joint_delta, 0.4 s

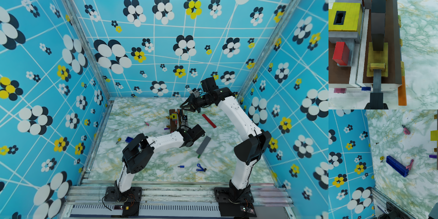R joints 22 110 119 -64 -43 44, 389 -28 302, 16 80 -58, -9 -57 -82, 16. L joints -59 114 87 -33 -42 -50, 345 -40 123, 76 4 -65, 5 -100 0, 11. Camera -118 69 883, 64 1 -77, 1 -100 -1

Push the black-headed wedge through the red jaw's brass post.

R500500500500500500501 L522515544463535512489
